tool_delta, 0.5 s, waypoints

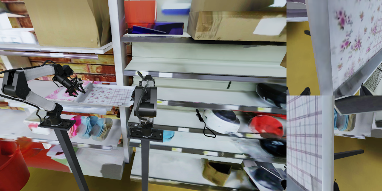R -78 523 832, -63 66 42, 72 69 0, 3. L -443 493 860, 67 74 0, 74 -67 -10, 57. Camera 855, 0 50 86, 100 0 0

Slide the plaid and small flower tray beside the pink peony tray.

R506499499499503498497 L500495514504500497501
